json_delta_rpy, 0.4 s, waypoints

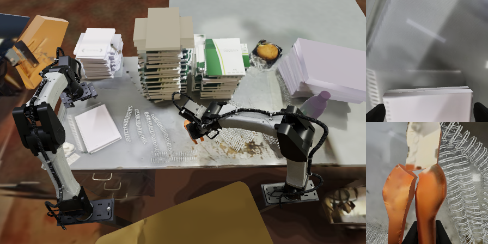R 272 -60 67, 30 12 -95, 38 -92 0, 18. L 468 435 79, 21 8 -97, 39 -92 1, 94. Camera -144 24 911, 48 -3 -88, -9 -100 -1

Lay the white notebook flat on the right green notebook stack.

{"right": {"position": {"x": 9.1, "y": 46.1, "z": -23.3}, "rotation": {"roll": 2.9, "pitch": -1.9, "yaw": -1.7}, "grip": 0.01}, "left": {"position": {"x": 19.7, "y": 5.0, "z": -41.4}, "rotation": {"roll": 1.2, "pitch": -1.2, "yaw": 1.6}}}
